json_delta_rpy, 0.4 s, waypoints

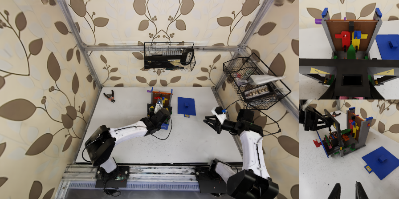R 246 -260 241, 57 69 -44, 77 -64 0, 21. L 344 16 186, 86 -14 -49, -16 -99 0, 34. Camera -127 70 889, 63 1 -78, 1 -100 -1

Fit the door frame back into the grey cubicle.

{"right": {"position": {"x": 0.0, "y": 0.0, "z": 0.1}, "rotation": {"roll": 0.1, "pitch": -0.1, "yaw": 0.1}, "grip": 0.23}, "left": {"position": {"x": -0.8, "y": 0.8, "z": -5.8}, "rotation": {"roll": 0.4, "pitch": 0.9, "yaw": 0.1}, "grip": 0.34}}
